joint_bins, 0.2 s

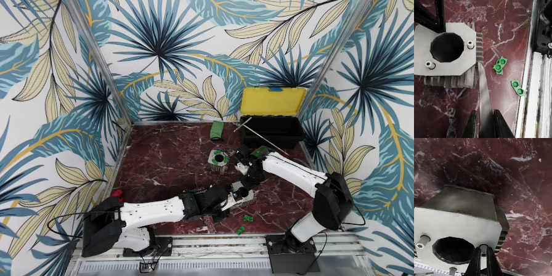R joints 36 93 70 -69 0 8, 221 -143 107, -5 -2 -100, 47 -88 -1, 7. L joints -68 77 43 -14 4 4, 122 -36 119, 17 -65 -74, -96 -27 2, 17. Camera -102 69 880, 62 -2 -78, -2 -100 1

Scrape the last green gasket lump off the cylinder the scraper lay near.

128 128 128 128 128 128 0 128 124 127 129 128 128 0
